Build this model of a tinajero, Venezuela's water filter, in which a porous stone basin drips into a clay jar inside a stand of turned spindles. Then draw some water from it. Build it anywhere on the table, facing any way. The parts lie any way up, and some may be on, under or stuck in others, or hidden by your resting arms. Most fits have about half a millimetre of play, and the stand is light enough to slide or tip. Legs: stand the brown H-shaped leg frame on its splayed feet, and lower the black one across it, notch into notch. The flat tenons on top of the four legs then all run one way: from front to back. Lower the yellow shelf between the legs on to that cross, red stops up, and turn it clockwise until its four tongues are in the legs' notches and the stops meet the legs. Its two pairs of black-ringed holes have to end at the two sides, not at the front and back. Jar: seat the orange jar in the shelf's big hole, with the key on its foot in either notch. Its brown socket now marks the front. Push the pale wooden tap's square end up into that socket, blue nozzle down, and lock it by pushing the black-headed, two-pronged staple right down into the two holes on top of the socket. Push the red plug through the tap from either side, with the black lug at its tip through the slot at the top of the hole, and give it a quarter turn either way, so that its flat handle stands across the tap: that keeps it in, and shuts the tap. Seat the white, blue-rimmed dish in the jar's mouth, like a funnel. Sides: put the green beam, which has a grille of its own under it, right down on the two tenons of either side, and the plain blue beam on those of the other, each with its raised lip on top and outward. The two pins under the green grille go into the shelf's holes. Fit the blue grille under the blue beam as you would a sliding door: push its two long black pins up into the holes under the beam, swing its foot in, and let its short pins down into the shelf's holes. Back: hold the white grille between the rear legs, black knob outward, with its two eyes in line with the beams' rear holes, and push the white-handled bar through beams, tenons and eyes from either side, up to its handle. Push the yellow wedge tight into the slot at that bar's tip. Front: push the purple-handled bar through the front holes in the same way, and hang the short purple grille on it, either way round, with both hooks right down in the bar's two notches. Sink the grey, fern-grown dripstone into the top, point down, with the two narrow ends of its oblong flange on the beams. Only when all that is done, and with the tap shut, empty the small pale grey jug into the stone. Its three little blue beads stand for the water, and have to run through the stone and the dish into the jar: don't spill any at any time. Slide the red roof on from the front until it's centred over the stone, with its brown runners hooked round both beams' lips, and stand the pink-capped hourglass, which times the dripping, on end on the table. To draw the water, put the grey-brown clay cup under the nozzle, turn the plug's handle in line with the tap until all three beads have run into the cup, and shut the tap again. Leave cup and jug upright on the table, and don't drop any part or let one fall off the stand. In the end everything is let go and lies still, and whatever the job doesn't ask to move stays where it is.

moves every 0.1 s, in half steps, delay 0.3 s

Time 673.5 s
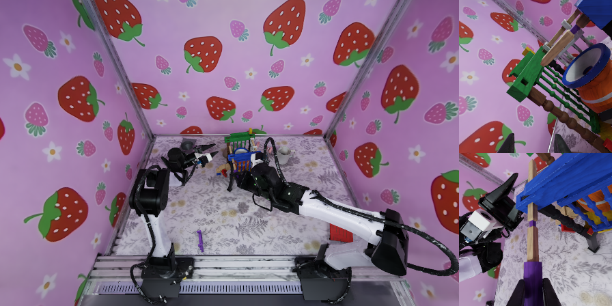C550 R507657359441547566570570512015 L485664401589489545535579450034

R498500513
R499500514
R498500513
R498500516
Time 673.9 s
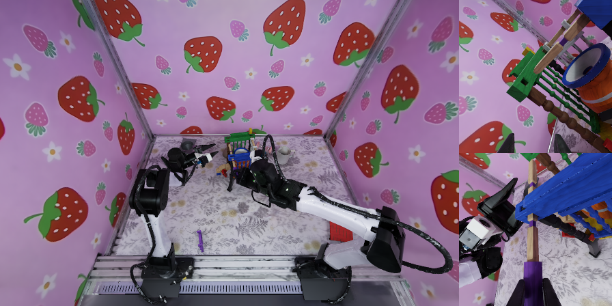C550 R507657362441547566570570512015 L485664401589489545535579450034

R498500516
R498500516
R498500509
R499500504
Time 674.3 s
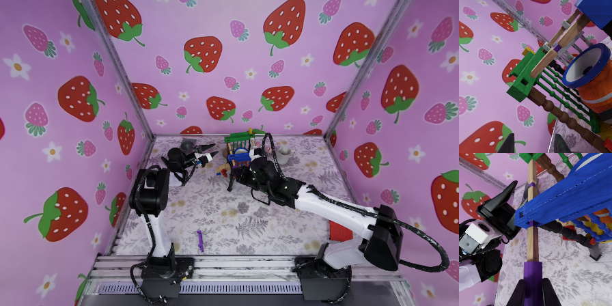C550 R506657364441547565570570512015 L485664401589489545535579450034

hold
hold
R499500504
R500500507
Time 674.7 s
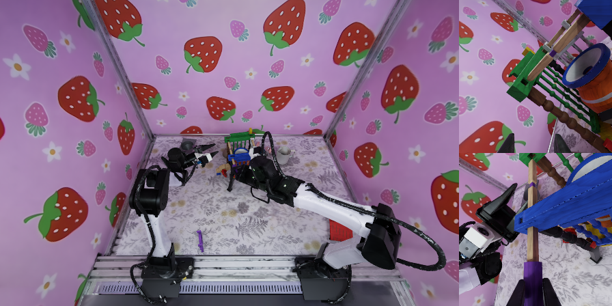C550 R506657365441547566570570512015 L485664401589489545535579450034

R498500509
R497500510
R499500512
R499500512
R499500512503500500490
R499500512
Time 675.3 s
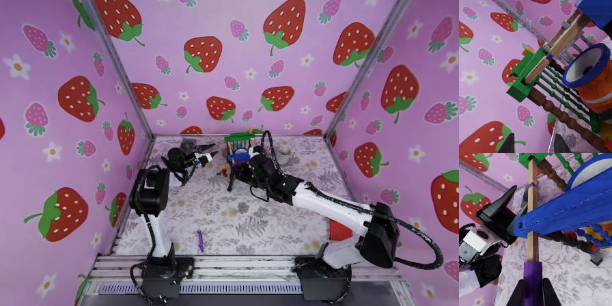C550 R506657367441547566570570512015 L485664401589489545535579450034

R499500512
R499500512
R498500509
R498500509
